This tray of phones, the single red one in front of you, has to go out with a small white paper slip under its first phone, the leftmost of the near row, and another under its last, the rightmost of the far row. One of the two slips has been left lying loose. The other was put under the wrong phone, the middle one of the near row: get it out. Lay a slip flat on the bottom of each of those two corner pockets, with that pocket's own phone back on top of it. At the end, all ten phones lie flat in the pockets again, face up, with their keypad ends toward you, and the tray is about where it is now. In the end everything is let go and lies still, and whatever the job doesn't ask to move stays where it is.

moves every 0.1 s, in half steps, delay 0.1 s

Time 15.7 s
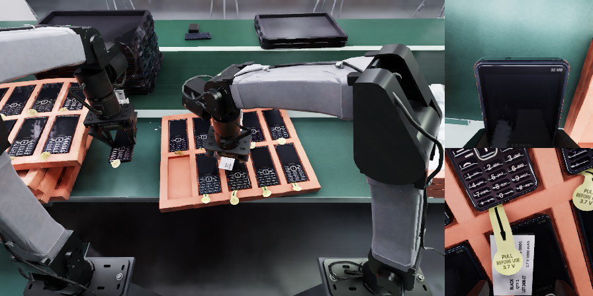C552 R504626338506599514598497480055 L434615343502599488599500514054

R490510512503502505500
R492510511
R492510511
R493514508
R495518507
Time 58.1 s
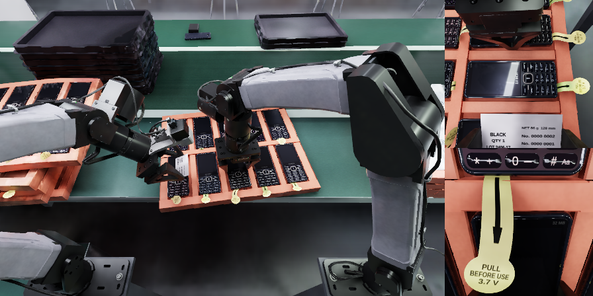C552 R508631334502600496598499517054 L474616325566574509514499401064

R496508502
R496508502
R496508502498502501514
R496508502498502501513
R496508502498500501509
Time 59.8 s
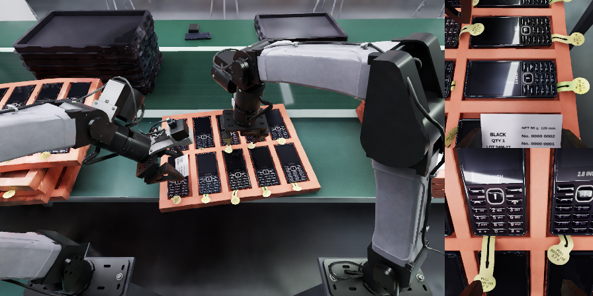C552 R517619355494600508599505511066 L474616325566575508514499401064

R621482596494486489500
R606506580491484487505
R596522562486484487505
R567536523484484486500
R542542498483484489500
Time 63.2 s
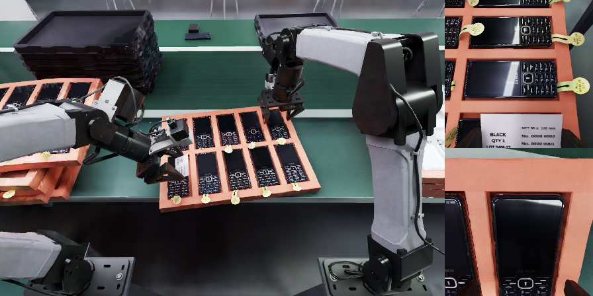C552 R540627373500600503598499517070 L474616325566575508514499401064

R500508518508500502500
R500498521509500504500
R501494522509500504500
R501494520508500502500
R502494517508500502500
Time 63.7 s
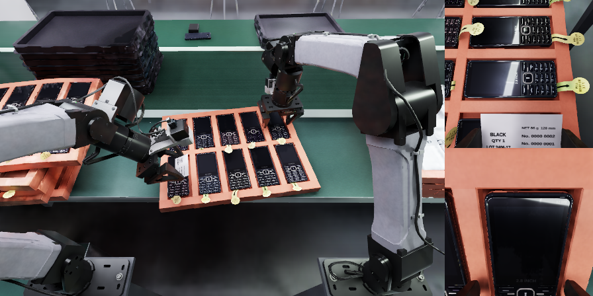C552 R540629373500600504598500517070 L474616325566575508514499401064

R501496515506500503500
R501502515506500503500
R502508512505500502500
R500514509
R499516507
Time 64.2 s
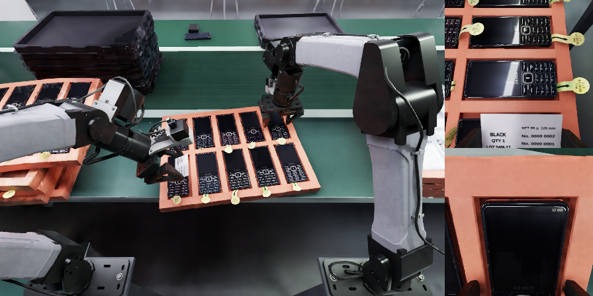C552 R540630374499600505599500517070 L474616325566575508514499401064

R499514507
R498512505
R498510505
R498508505
R499508507
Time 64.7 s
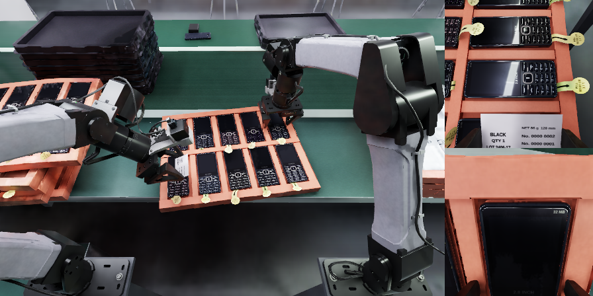C552 R540630375499600505599500517070 L474616325566575508514499401064

R498508505
R498508505
R498508505
R498508505503500501475
R498508505503500501475
R502508504500500500486
R501508502500500500491
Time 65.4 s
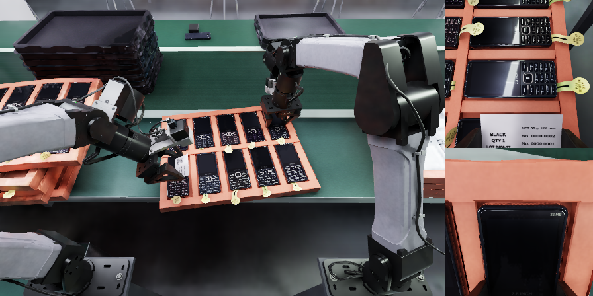C552 R540630375498600507598500517054 L474616325566575508514499401064

R501508502500500500491
R501508502500500500492
R501496502 L516498512
R501482502 L530498523
R501470502 L564494548
R500456500 L594488575
R502434495 L624478602507498496500
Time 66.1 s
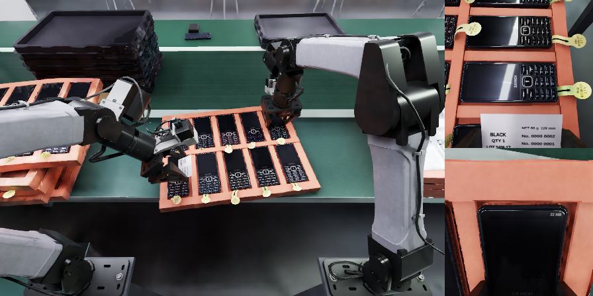C552 R540630375498600507598500517054 L480617327565576505513495401064

R503418489 L636476616509496495500
R536408479 L641478620509494495500
R571396471 L642480617507494496500
R615408473 L641484613505494497500
R644432473 L640488609504494498500
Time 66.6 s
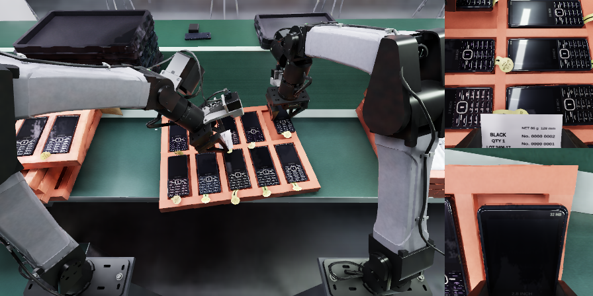C552 R548619376498599511599500516054 L507613349566575507512499401064

R641464468492496498490 L635498600
R622482469488492499490 L630512592497496504500
R580484471491490500490 L619530579496496505500
R549476474495488503490 L606546568494496506500
R518474475496490505490 L576552546492496506500
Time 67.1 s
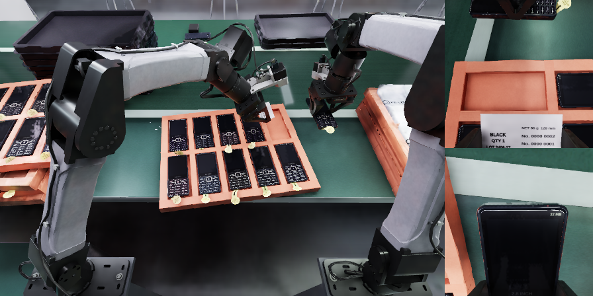C552 R575618375501600508599498513054 L533611369568572510513502401064

R498470479497490504490 L555552532493496508500
R491468480497494504490 L529542512493498508500
R490468481497496504490 L518530504494498506500
R490468481497496504490 L512526496496498505500
R490468481498496505490 L514524497
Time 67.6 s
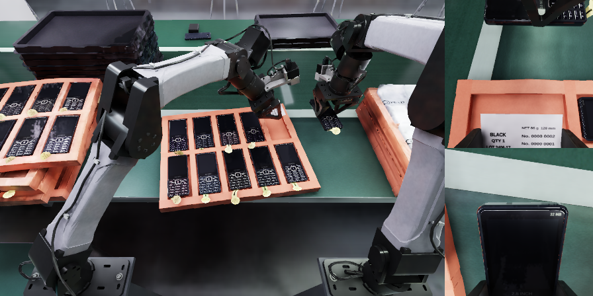C552 R576618375501600508599498516054 L538615373566574509514499401064

R491470482 L515524499
R491478487 L515524499
R492490493 L513522500
R495498498 L510516502
R496500502 L506506503
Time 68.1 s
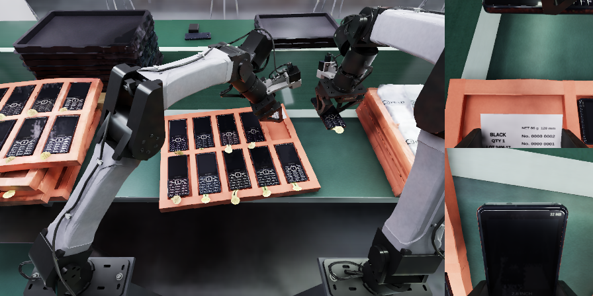C552 R575615372499600507599500517054 L540618373565576508515498401064

R498500505 L503494505
R499500507 L503492505
R499500507 L503492505
R501500506 L502492504
R500504504 L501496502
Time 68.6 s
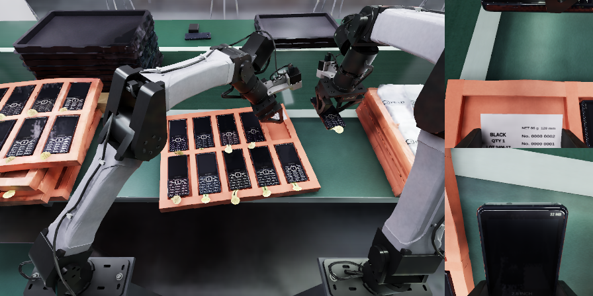C552 R575614372498600507598500517054 L540618373565575509515498401064

R501504502
R501506502
R501504502
R499504503
R499504503
R501504502
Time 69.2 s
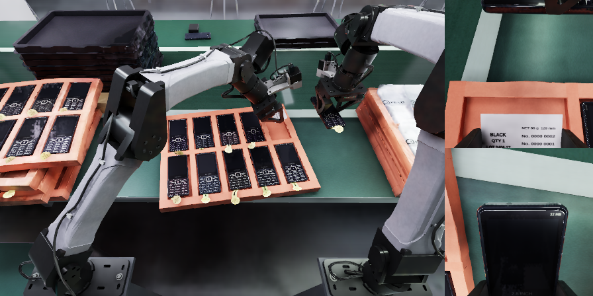C552 R575614372498600507598500517054 L540618373566575509515499401064

R501504502
R501504502
R501504502
R501504502
R501504502
R498504501 L499516498
R498504501 L499528498
R501504502 L500540500
R501504502 L503540501
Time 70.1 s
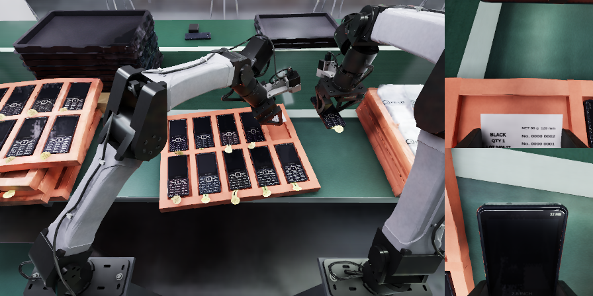C552 R575614372498600507598500517054 L540623373565576508515498401064

R501504502 L505532504
L506528506
L507520505
L507520505
L504520503
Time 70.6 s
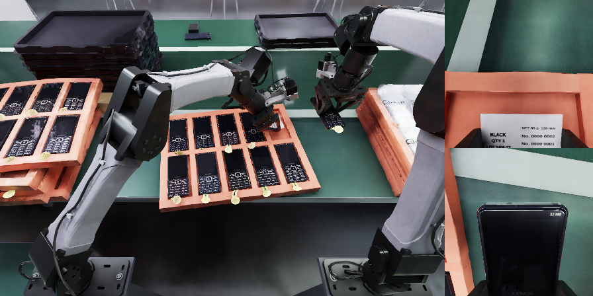C552 R575614372498600507598500517054 L540628373565575509515499401064

L503516501
L502514499
L502514499
L499514498
L499514498
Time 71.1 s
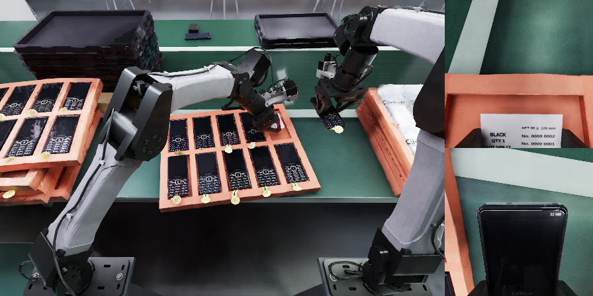C552 R575614372498600507598500517054 L540628373566574510515500401064

L499514498
L499514498
L499512498
L499512498
L501508497
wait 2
L500498500500500500514
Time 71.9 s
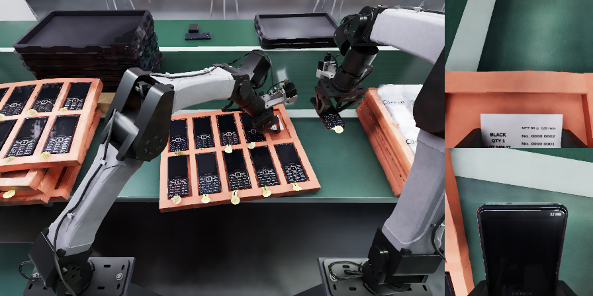C552 R575614372498600507598500517054 L540629373566575509515499401064

L500498500500500500513
L500500500500500500508
hold
hold
hold
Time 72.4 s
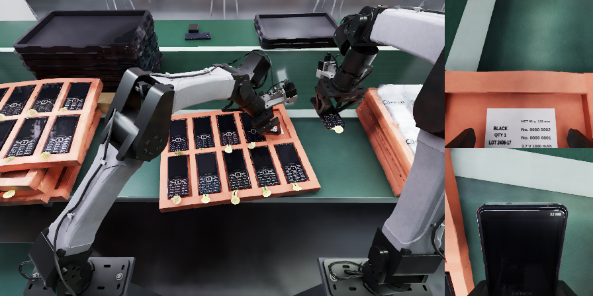C552 R575614372498600507598500517054 L540629373566575509515499401077

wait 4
L500482500
L502466499
L493430495
L484394491
L442388467497494511500
L402382448496486518500
R481500499 L371376432497482524505
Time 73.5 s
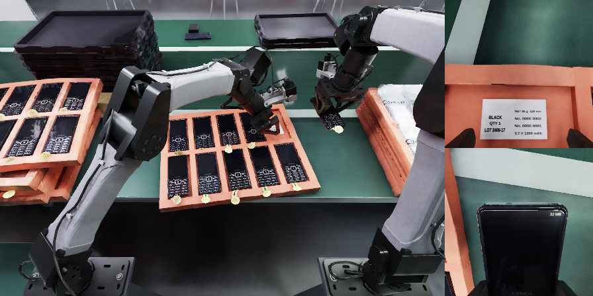C552 R575614372498600507598500517054 L535626368560580506517495402077

R463500499 L361378431500480525505
R425500499 L357396436500478525505
R391500499 L347422434495476530500
R364500500 L342438432492474532500
R357500499500508500490 L340440429491474534500
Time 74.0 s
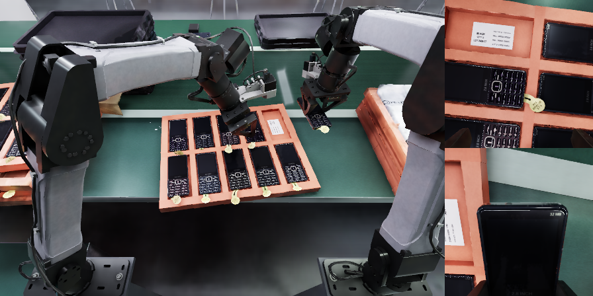C552 R558615373497600508598501522054 L510611354545589509528496404083

R387518501492512498490 L340436424493474533505
R419536498483514493490 L340434420493476533505
R467550493475514491490 L348440422492478532505
R498554488472514490490 L357446427491478530500
R512532480477510492490 L383460438493482524500
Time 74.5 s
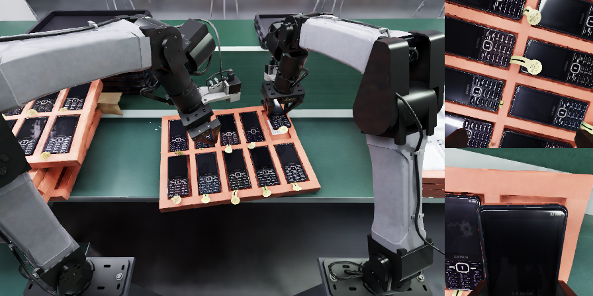C552 R539622376497600502598502521054 L485602343528596510541498409090

R513510477486508494490 L406468446493486522500
R513496477491506496490 L435474460494492514500
R513492482493506495490 L454478473496494509500
R513492482493504495490 L464478479498496505500
R513492482494504497490 L467478481498496505500
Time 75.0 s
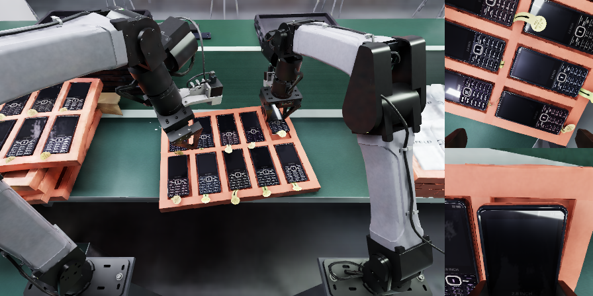C552 R539624375499600498598501519054 L478601339521597509545499411090

R510492485494504497490 L470478482
R509494491 L472476481
R506494494 L476478485
R504494500 L484482488
R504496503 L492492493
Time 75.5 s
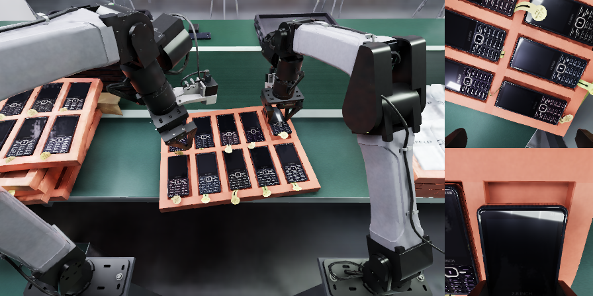C552 R540624373500600495598501517054 L474598336519598509547499412090

R504496503
R502498504
L502502504
L502502504
L502502504
L502502504
L502502504
L502502504
L502502504
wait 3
R501512502
R504524503
R503530505
R505536509
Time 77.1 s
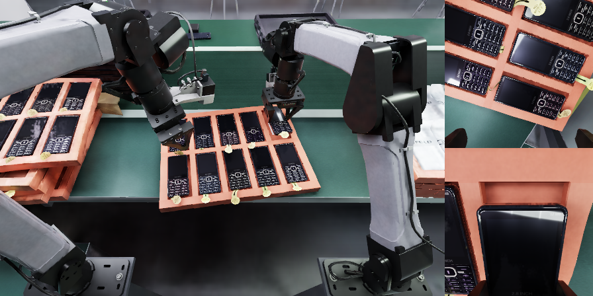C552 R541624373501600495599500517054 L474598336519598508547499412090

R502530508
R503530505
R501530502
R500530500
R502530499
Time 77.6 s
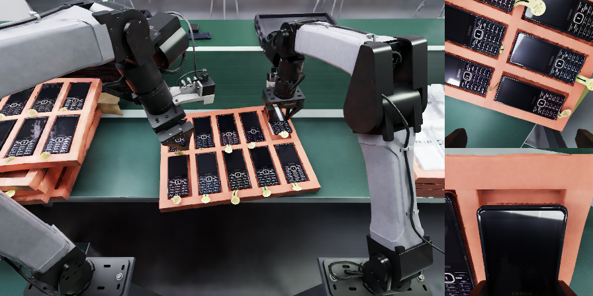C552 R541624374500600497599501516054 L474598336518598508547499412090

R502530499
R502526499
R500520500
R500514500
R501510497
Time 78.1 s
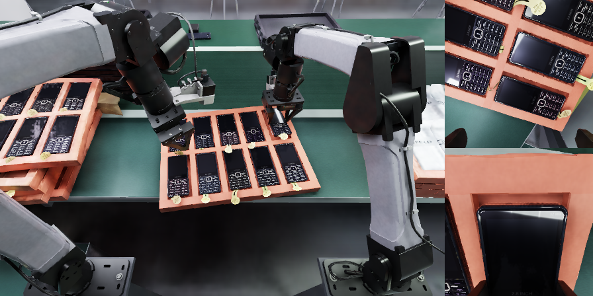C552 R541627375500600496599500516054 L474598336518598508547498412090

R501504497
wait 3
R499500503502502499490
R498502505
R498502508504502500490
R497502511
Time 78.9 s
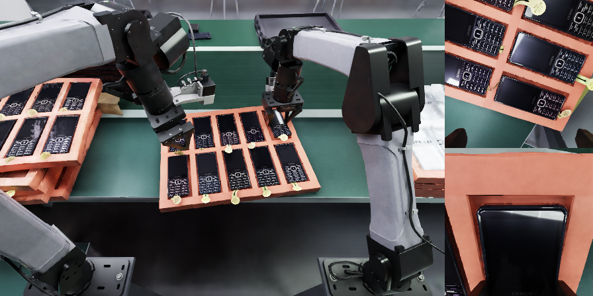C552 R541628375501600496599500517054 L474598336518598508547498412090

R498500508
R498498505
R497498504
R497498504
R497498504
R497498504
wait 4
R499498503
R499496503
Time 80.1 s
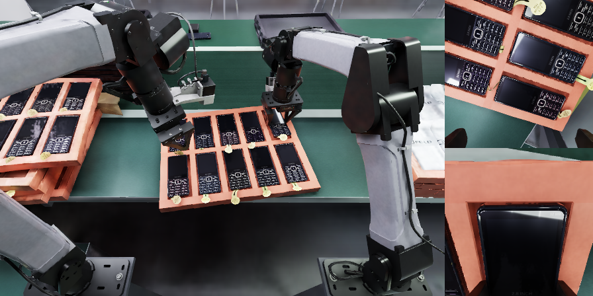C552 R541629375501600497599500517054 L474598336518598508547498412090

R499496503
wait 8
R498502501504500503490
R498506501505500502490
R498510501508500502490
R500512500511500503490
R499512503513500502490
R499514503513500502490
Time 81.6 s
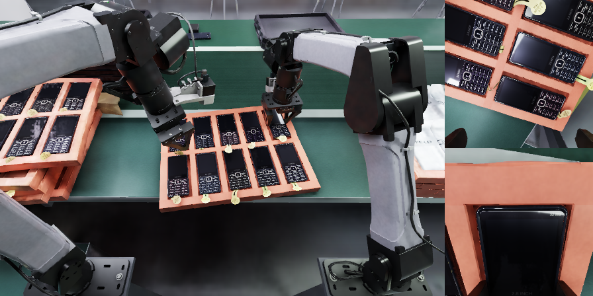C552 R541630375500600500599500516054 L474598336518598508547498412090

R499512503510500502490
R499512503507500501490
R499510503
R499510503
R499510503
R499510503
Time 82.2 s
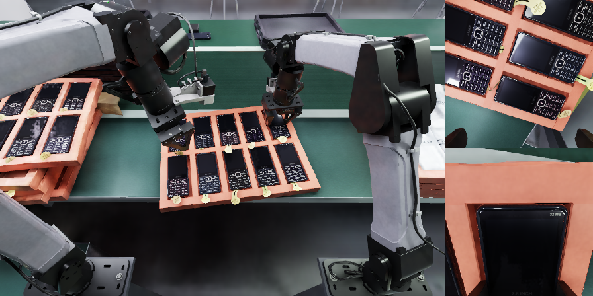C552 R541630375499600503599501516054 L474598336518598508547498412090

R499510503
R499510503
R499510503
R499510503504498500514
R499510503504498500513
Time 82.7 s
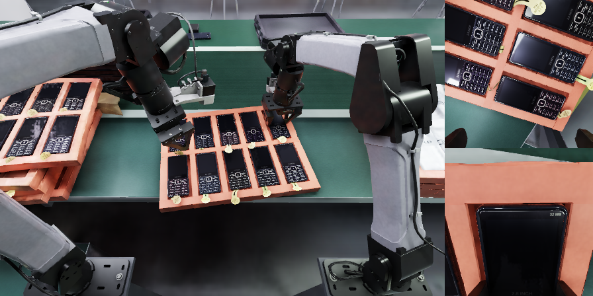C552 R541630376499600503599501516057 L474598336518598508547499412090

R499508503504498500509
R502504499
R502504499
R502504499
R501488497
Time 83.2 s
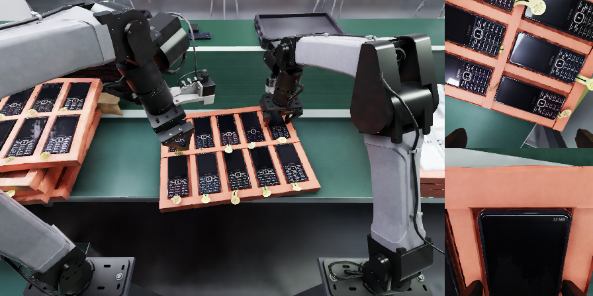C552 R540630376498600504599501516066 L474598336518598508547499412090

R503470496
R502438495504498500500
R501408493
R505368466514498501511
R512340433520498503511
R519336399522500504516
R518352389522500502511
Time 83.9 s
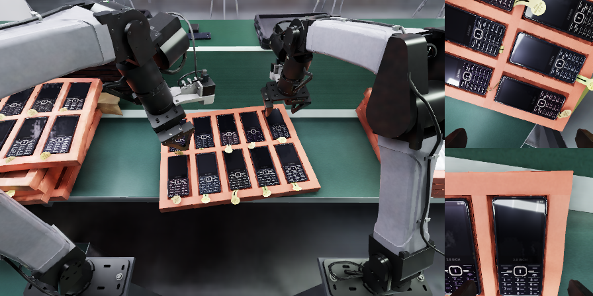C552 R542611372497598517599501516082 L474598336518598508547499412090

R512402403514498501509
R512442424506500499500
R510476450
R508492464494500497500
R505494470494500497500
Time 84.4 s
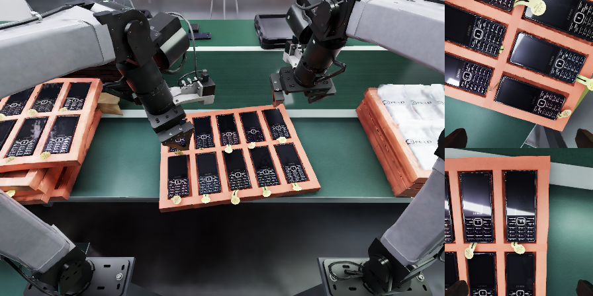C552 R543597362495596527599501516090 L474598336518598508547499412090

R505494470494498497500
R504494473495498498500
R504494473493498499500
R503492476
R501490481
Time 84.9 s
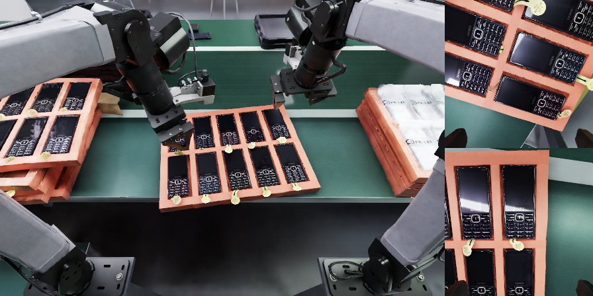C552 R544597360496597524599500516090 L474598336518598508547499412090

R499492489
R497496495
hold
R496502502
R496502502
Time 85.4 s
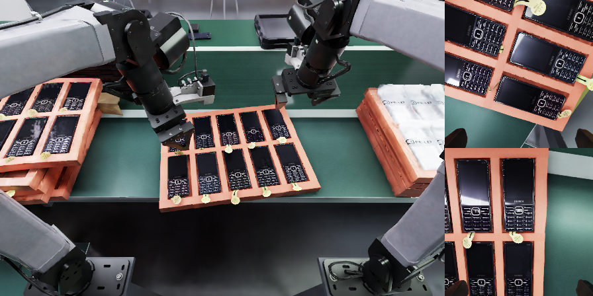C552 R544596359497597524599500516090 L474598336518598508547499412090

R496502502
R496502502
hold
hold
hold
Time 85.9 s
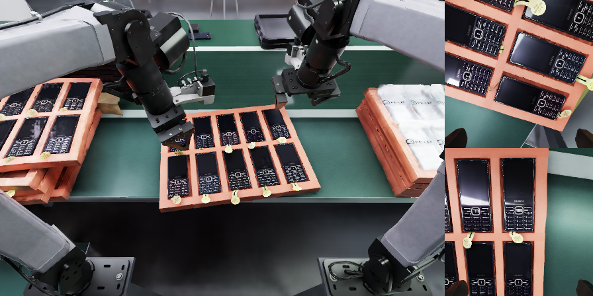C552 R544596359497597524599500516090 L474598336518598508547499412090

hold
hold
hold
hold
hold
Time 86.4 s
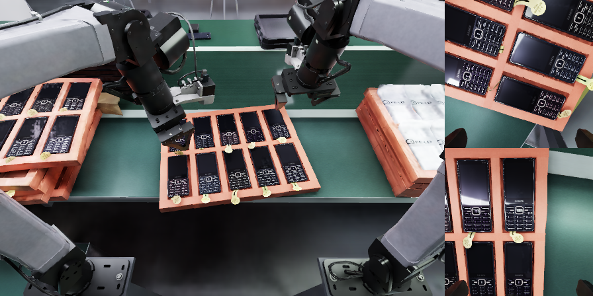C552 R544596359496597524599500516090 L474598336518598508547499412090

done
